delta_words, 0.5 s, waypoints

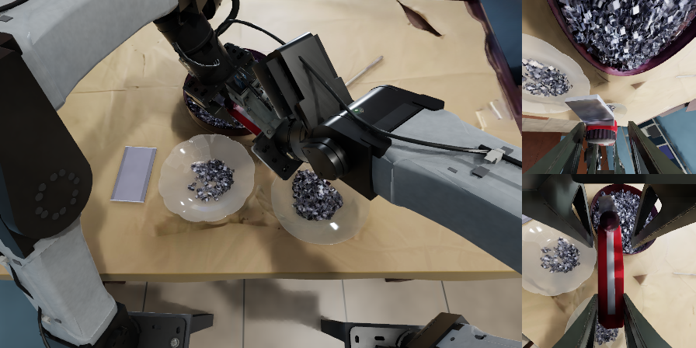R 16 420 247, -26 83 49, 68 -21 71, 32. L -39 422 307, 38 92 -11, 68 -20 70, 57. Camera 549, -2 92 40, 100 2 0

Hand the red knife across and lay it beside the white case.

R right 0 tipaway 0 close 6 L left 1 near 3 tipaway 0 close 13
